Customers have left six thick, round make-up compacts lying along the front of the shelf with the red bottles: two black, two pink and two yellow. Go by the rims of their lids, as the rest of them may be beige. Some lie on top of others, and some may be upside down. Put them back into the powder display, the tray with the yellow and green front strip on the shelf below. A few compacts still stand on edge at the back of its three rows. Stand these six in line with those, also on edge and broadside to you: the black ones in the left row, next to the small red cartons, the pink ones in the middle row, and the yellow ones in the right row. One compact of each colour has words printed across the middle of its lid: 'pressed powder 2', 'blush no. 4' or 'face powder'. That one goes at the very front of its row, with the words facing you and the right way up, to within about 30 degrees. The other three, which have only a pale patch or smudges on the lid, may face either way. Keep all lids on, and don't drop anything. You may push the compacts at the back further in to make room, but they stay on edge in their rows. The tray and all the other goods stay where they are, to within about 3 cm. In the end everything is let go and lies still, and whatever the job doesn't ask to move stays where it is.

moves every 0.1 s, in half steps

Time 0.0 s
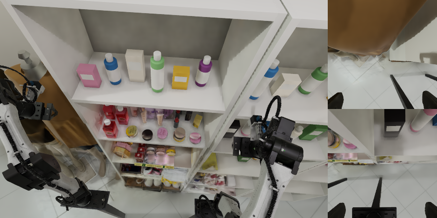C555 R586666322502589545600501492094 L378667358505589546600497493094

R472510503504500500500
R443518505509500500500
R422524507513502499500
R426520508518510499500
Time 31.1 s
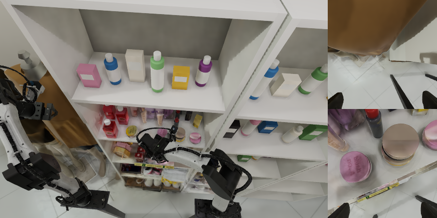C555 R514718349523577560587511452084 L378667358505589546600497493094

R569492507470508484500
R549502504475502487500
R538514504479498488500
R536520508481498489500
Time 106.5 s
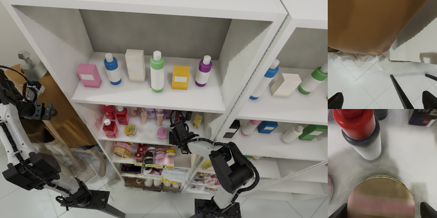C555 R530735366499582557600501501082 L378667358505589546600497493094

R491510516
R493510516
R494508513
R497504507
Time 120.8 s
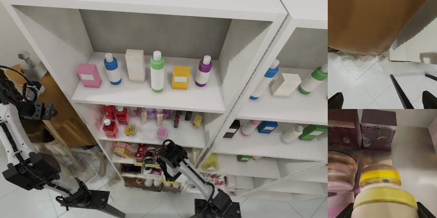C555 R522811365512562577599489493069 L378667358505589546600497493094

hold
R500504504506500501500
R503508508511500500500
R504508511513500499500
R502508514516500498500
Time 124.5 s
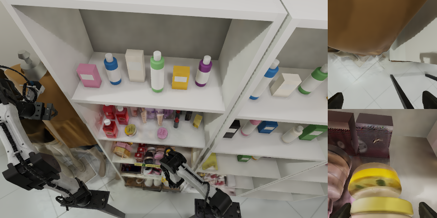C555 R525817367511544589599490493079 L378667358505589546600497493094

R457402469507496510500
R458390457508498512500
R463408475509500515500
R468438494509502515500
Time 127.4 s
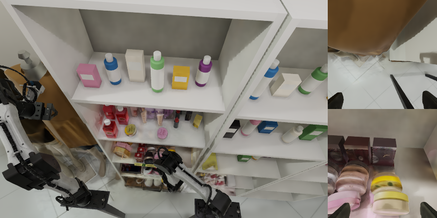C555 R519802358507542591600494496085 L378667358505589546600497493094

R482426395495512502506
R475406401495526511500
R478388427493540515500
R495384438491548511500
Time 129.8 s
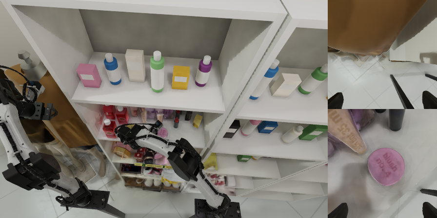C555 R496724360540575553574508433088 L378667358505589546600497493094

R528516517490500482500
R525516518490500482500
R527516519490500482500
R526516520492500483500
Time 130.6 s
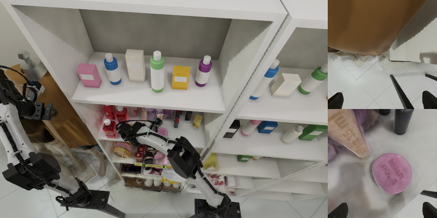C555 R496725363540575552575506434088 L378667358505589546600497493094

R524512504493502486500
R524512504493502486500
R523510504493502486500
R520506500494500489500
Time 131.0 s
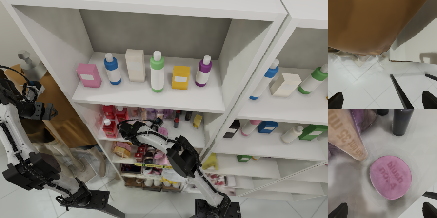C555 R497727364542575550574503433088 L378667358505589546600497493094

R512498497497500492500
R508496497
R503496499
R502496501
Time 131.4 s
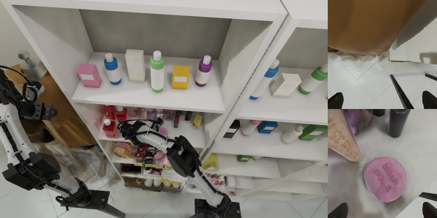C555 R499727363545575549574499433088 L378667358505589546600497493094

R499496502
R499496502
hold
hold
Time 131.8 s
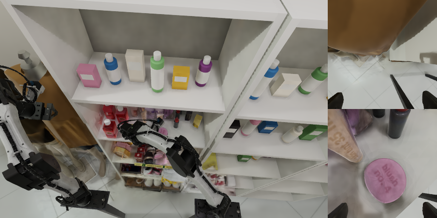C555 R499727364545574549574499433088 L378667358505589546600497493094

R512508512503500503496
R523514521
R525516522
R518510528506500507500
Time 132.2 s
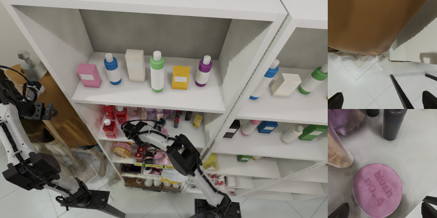C555 R503731364548574547574495433085 L378667358505589546600497493094

R505504528508498510500
R500502524508496510500
R498500523508498510500
R498496523508498510500
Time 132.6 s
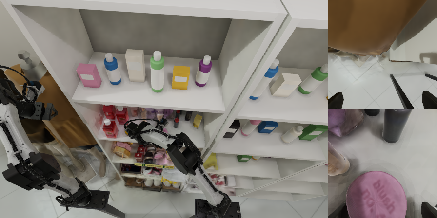C555 R506734367548574547574494433085 L378667358505589546600497493094

R497496521508500510500
R499500517507500510500
R499502517506500507500
R498502514506498507500
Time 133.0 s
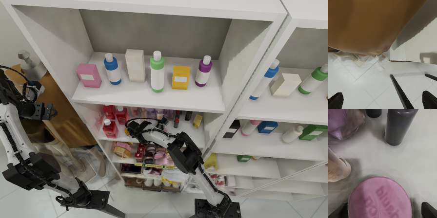C555 R506735369547574548574496433085 L378667358505589546600497493094

R497500512506498507500
R498500510504500506500
R496496509506500507500
R496496509506500507500
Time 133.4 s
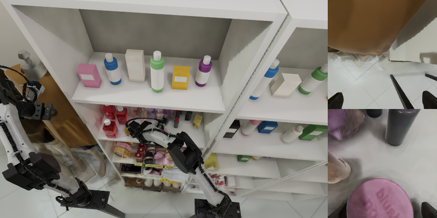C555 R506736369547574548574496433085 L378667358505589546600497493094

R496496509506500507500
R497494507504500506500
R498494504502500505500
R497494501
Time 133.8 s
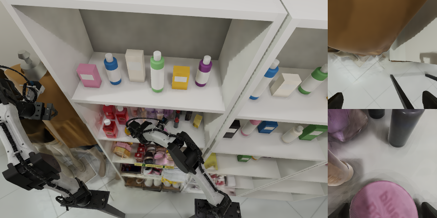C555 R506736370546574550575498433085 L378667358505589546600497493094

R498494499
R496494498
R496494498
R496494498
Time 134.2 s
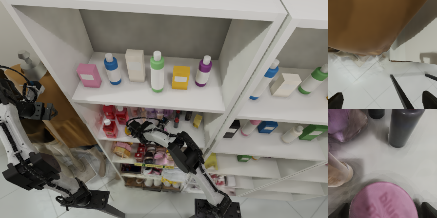C555 R506736370546574549575499433085 L378667358505589546600497493094

R496494498
R496496498
R498498499
hold
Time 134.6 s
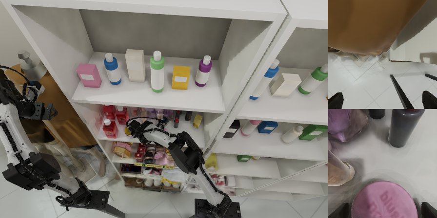C555 R506736370545574549575499433085 L378667358505589546600497493094

hold
R498498499500500500495
R500498500500500500495
R500498500500500500495
R500498500500500500495
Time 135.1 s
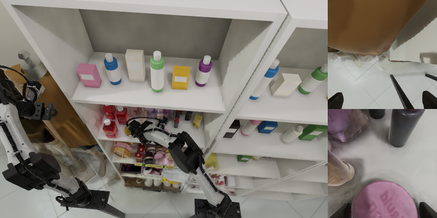C555 R506736370545574549575499433079 L378667358505589546600497493094

R500498500500500500495
R500498500500500500495
R500498500500500500495
R500498500500500500495
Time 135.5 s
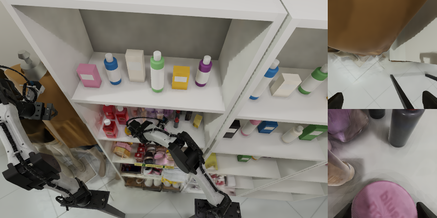C555 R506736370545574549575499433072 L378667358505589546600497493094

R500498500500500500495
R500498500500500500495
R500498500500500500495
R500498500500500500495
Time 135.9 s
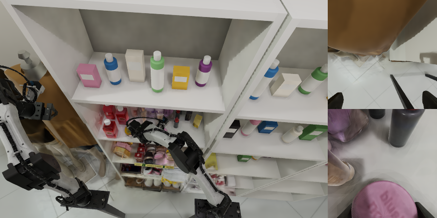C555 R506736370545574549575499433067 L378667358505589546600497493094

R500498500500500500495
R500500500500500500495
R500498500500500500495
R498486499502488501508
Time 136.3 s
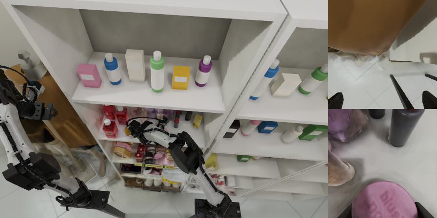C555 R506736370545575549575499434066 L378667358505589546600497493094

R497474501502476501500
R493474501503462503500
R483480508505454504500
R475494511505450504500
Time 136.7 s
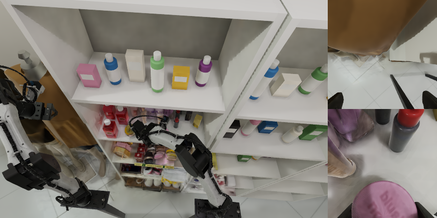C555 R507731368536575555585498447066 L378667358505589546600497493094

R469504515505448504500
R466506517505448504500
R466504517506446505500
R462498520508446506500
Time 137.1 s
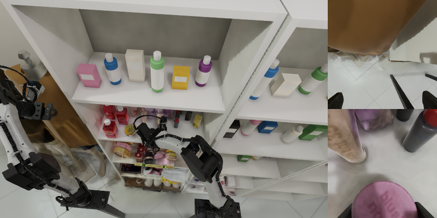C555 R506732366523577560595495470066 L378667358505589546600497493094

R462496520509446509500
R460494521509446509500
R459496519509446509500
R459494517511446509500
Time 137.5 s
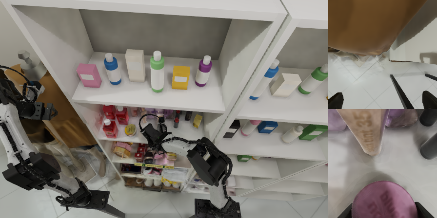C555 R505732366507578562600495495066 L378667358505589546600497493094

R458494516510446511500
R456492515510446511500
R455490517509446513500
R454490514509444513500
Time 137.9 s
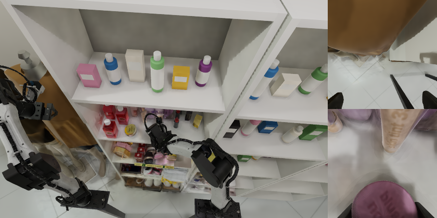C555 R503733366491579561598496519066 L378667358505589546600497493094

R457492513509444513500
R457492511511444514500
R457494511511444514500
R459496512511450514500
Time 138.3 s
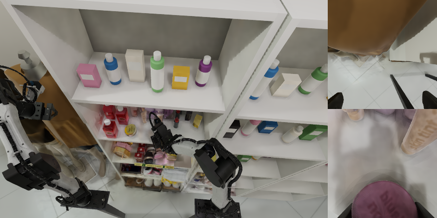C555 R501735365477580555591497542066 L378667358505589546600497493094

R461496513511456514500
R465500510511460514500
R467500509511470514500
R472500509509480513500
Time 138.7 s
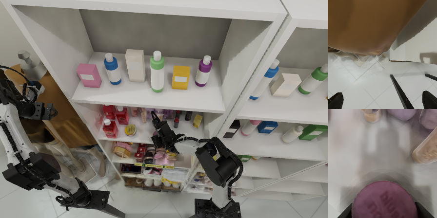C555 R500735366468579552584498555066 L378667358505589546600497493094

R474498508508486512500
R477498507508490512500
R481500509508494512500
R481500509508494512500
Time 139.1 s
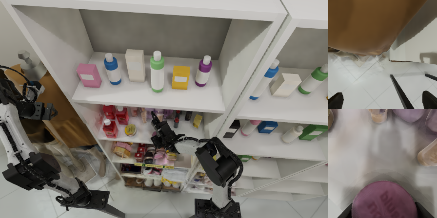C555 R499736366465578551582499558066 L378667358505589546600497493094

R482498510507496510500
R484498510506498507500
R488498512506498507500
R491502509
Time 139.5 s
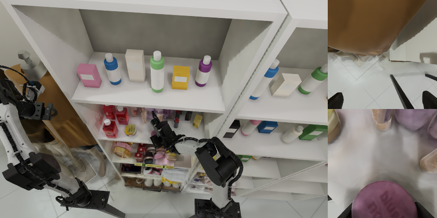C555 R497734367460575553581501559066 L378667358505589546600497493094

R498506505
R502510501
R503508499
R503504499
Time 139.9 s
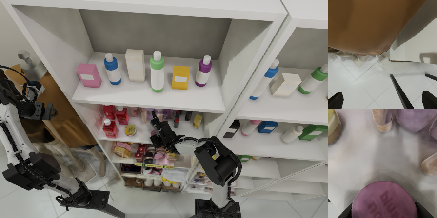C555 R496735367460575553580501560066 L378667358505589546600497493094

hold
hold
hold
R500500500499502497516
R502500501499502497516
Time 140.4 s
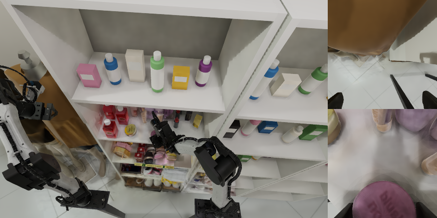C555 R497735367460575553580501559072 L378667358505589546600497493094

R502500501499502497510
R500500500
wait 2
R500470491499510502500
R498438484500520504500
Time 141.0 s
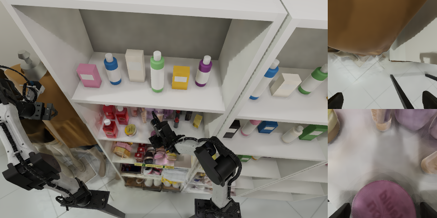C555 R497735367461576553581501558081 L378667358505589546600497493094

R505434485497534503500
R501426487498544505500
R505438489496552505500
R517458486491558500500
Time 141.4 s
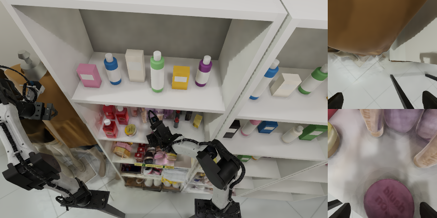C555 R496729365471577557590503543081 L378667358505589546600497493094

R522476479488560497500
R521484479486560496500
R516488474487560494500
R515496472485562493500
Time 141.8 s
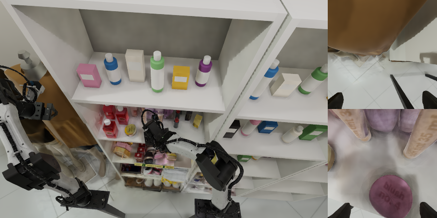C555 R495725364485580559598505519081 L378667358505589546600497493094

R514504469484562491500
R517506468484562491500
R518506469487560490500
R522508466487556490500
